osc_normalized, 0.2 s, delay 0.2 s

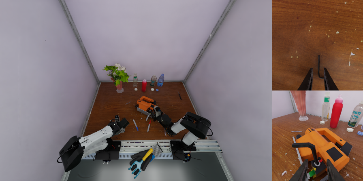R 281 -75 96, 83 50 -24, 51 -86 0, 36. L 136 234 28, 34 8 -94, 23 -97 0, 20. Camera -116 87 895, 63 -1 -78, -1 -100 1

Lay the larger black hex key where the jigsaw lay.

[0.011, 0.003, 0.001, 0.000, 0.000, 0.000, 0.22, -0.005, 0.006, -0.016, 0.011, 0.016, 0.000, 0.56]
